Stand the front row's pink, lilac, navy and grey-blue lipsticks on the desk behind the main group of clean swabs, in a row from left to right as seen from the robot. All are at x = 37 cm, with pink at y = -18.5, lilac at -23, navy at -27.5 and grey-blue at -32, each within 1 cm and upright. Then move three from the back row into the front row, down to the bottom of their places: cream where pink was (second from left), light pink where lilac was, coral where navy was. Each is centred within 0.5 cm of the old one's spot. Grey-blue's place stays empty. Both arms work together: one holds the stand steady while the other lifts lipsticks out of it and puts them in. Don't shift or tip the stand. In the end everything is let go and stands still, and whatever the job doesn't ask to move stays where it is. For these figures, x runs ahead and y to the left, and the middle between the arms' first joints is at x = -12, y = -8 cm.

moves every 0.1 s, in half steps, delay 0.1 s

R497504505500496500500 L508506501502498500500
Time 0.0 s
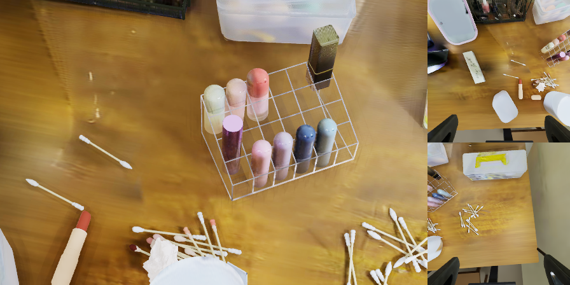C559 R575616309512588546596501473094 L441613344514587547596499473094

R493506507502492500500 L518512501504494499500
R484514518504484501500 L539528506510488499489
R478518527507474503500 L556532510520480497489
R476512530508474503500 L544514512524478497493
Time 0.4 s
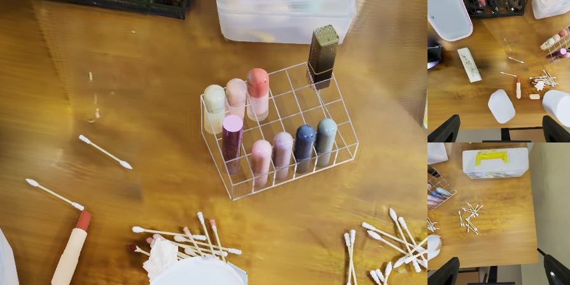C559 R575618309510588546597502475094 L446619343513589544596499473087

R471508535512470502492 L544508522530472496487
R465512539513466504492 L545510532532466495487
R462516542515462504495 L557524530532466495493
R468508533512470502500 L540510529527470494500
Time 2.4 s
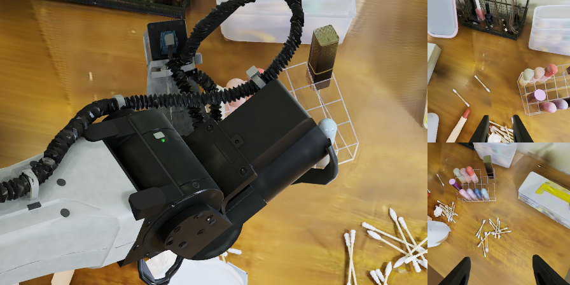C559 R558633330471580553592507539069 L490653348483565574598504519026

R450526544514454510500 L560530524531472491492
R453520537513458508500 L544520522529476490500
R449522542514454510491 L538528523525480492500
R446522546516450510491 L532538524521484493500
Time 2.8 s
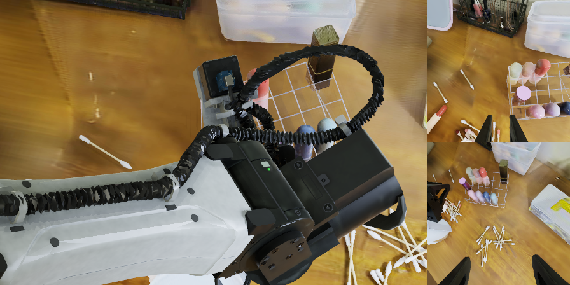C559 R554639336460577549583508555067 L499663349476559577596502528019

R441524553518444512491 L527536522518488495500
R440518557522442511500 L521534517516492496500
R439512555524442511493 L514508514514494496500
R437510554524442513500 L510494511514496496500
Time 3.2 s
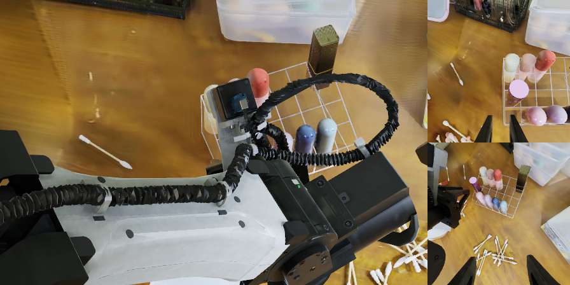C559 R548646343447574540567508573055 L502671351474557578595499532019

R437512552522440513493 L505490507512496500500
R436516546518440516500 L501492506510498503500
R435520540514440516494 L499492504509498505500
R434524530510442517500 L499494504507498505500
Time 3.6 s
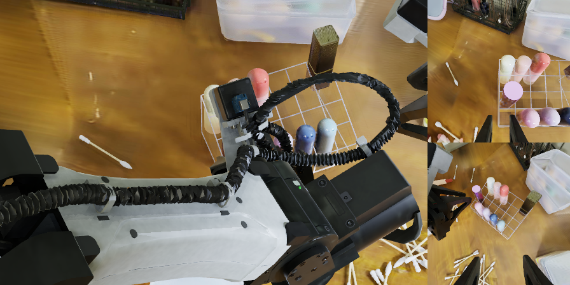C559 R541651355436570533545499589047 L503671352475556579594495533019

R436528519509446517494 L498496502505498505500
R439530511504452516500 L498498500505498503500
R453516497500466516500
R460518490496474515500 L500496500
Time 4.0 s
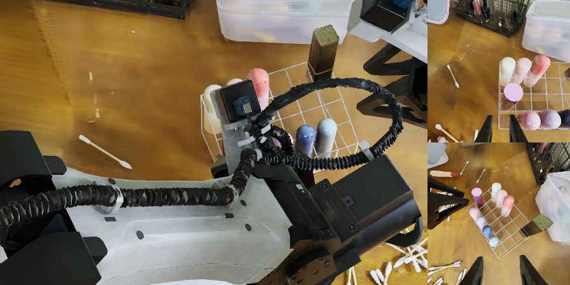C559 R535658362429567521522492597041 L503670352474553580594496533019

R465518485494482515500
R466522489494484515500
R466524489492486513500
R468518490492490513500
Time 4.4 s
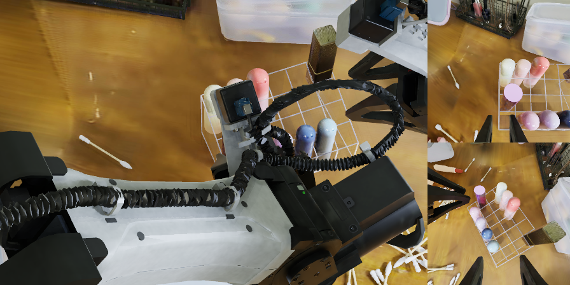C559 R533662363427566516514491599040 L503670352474552581594496534019

R472512490492492513500
R475508492492494513500
R477512491494494513500
R475516492492496513500
